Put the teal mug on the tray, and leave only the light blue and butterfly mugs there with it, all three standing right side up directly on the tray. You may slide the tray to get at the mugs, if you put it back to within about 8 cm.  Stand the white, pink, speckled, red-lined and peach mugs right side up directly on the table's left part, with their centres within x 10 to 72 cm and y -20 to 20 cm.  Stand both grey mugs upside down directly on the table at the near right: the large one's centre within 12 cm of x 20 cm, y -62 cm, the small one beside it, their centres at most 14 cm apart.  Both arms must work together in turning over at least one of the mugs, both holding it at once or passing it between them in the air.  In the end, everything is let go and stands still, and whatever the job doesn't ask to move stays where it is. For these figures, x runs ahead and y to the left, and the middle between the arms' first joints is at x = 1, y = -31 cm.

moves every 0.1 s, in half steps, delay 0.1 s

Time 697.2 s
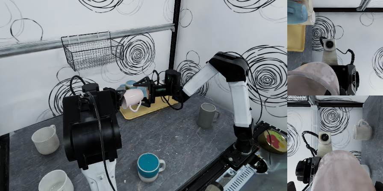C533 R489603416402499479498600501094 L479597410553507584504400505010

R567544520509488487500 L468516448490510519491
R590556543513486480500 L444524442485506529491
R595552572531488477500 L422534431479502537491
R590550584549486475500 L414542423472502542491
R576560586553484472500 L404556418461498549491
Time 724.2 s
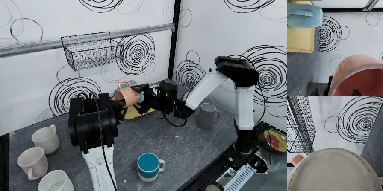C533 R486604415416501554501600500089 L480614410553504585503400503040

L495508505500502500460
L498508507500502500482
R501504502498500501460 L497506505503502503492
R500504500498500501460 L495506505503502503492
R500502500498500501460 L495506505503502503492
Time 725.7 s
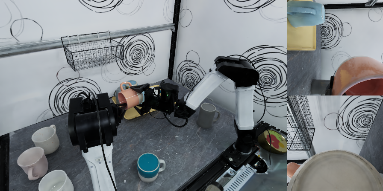C533 R487606414413501549501600499094 L480617409557507582507400503009

R588516560548466463500 L448570410458496546492
R588534568564452446495 L432572406454490560492
R564568564569442432495 L437558394452496568492
R546610558566438419500 L443544383451504573492
R534620553561438418500 L437524370446512578492
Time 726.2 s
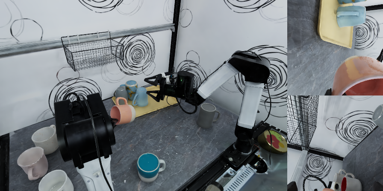C533 R504602433406503535515593532090 L468631395545544578535411529009

R533614554560438422500 L426510358443514581492
R536620551556438423500 L414490351439514584492
R540628550552440422500 L407478349437510585492
R541626545550442423500 L404466355437508585492
R546624540548444423500 L404456362437506585492
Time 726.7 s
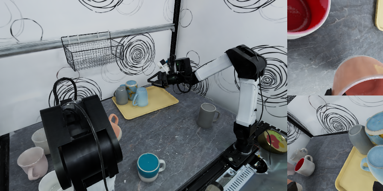C533 R510606453405527516529558576090 L450632373514583554574455550009

R548626541549448417500 L417452381445504574492
R553628546549454411500 L428450399453502566492
R547618539540460417500 L453460423467500546492
R545610532534464425500 L473470443479498530492
R536598511516474442500 L488476470493494514492
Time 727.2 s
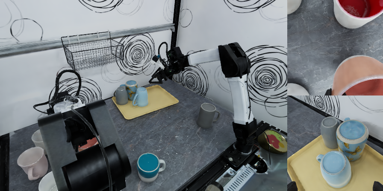C533 R511611469417554513520507598090 L437627357480593529585502552009

R529588501503482456500 L496480491503492505492
R525576485488492470500 L501480496506492500492
R519564478483496482500 L501480496506492500492
R520562474479498483500 L501480496504492501492
R519562477477498483500 L500480494504492501492
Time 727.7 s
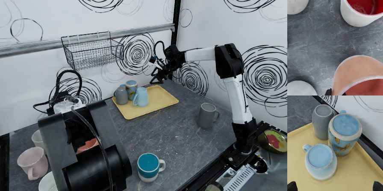C533 R512613473422561514512492599090 L436627356477593527585506552009

R518562475477498483500 L500480494504492501492
R518562475478498485500 L501480496504492501492
R519562477478498485500 L501482496504494501492
R519562477478498485500 L501482496504496501492
R519560477479500485500 L501488496
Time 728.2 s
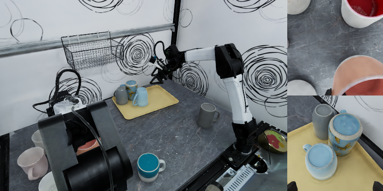C533 R512614473423562513511493599090 L436625356476593529584505554009

R517552479480500487500 L501496496
R516534481485500489500
R512520484490500492500
R508512492495500495500
R503506495
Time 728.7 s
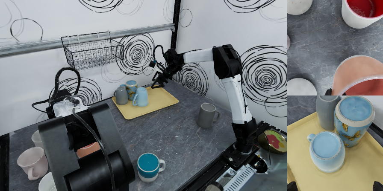C533 R514620471426567508511500599090 L436624355476593529584505554009

hold
hold
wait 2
R489516505502506499500 L495514505502500501492
R477530508502510499500 L491528513505500503492
R458544505502510499500 L491548513
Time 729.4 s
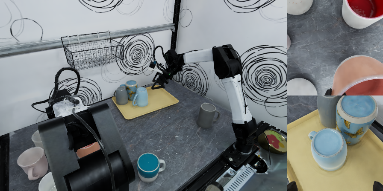C533 R514621470427568508511501599090 L436624355475592530584505555009

R438550502504508501500 L494568510
R420542504507506504500 L499570502
R413530514510504506500 L501564502498500499492
R423522522508506506500 L502550499498500499492
R431512528508506508500 L502544499
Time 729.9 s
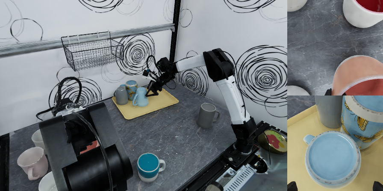C533 R504634468429570508512502599090 L435632356475592530584505555009

R446500522508504508500 L503530497496500499492
R453494518508504508500 L505520495
R469488506506500507500 L505514497
R481482499505496505500 L505514497
R487478499505496505500 L505516497
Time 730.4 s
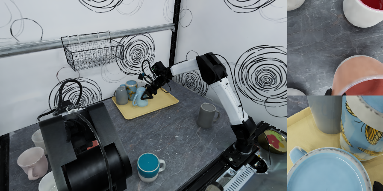C533 R498639470428569508513502599090 L435634356475592531584505555009

R487478499505496505500 L505516497
R485478500503496505500 L505514497
R485478500503498505500 L505514497
R487478499503498505460 L505514497497500497522
R485476500503498505460 L505514497497500497522
